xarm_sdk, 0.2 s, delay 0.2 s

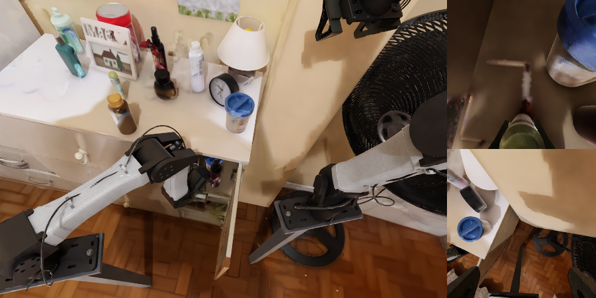R 275 -350 659, 44 1 -90, 2 -100 0, 92. L 300 -20 40, 68 -20 -71, -29 -96 -1, 25. Camera -122 -2 899, 53 -17 -83, -20 -98 7
right.set_servo_cartesian([275.0, -350.1, 658.6, 180.0, -26.3, 1.4])
right.set_gripper_position(850)
left.set_servo_cartesian([299.8, -20.5, 40.0, -179.4, -45.2, -17.4])
left.set_gripper_position(233)

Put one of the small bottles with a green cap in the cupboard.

right.set_servo_cartesian([275.1, -350.0, 658.9, 180.0, -26.3, 1.4])
left.set_servo_cartesian([297.8, -17.4, 37.9, -178.8, -44.6, -17.9])
left.set_gripper_position(0)
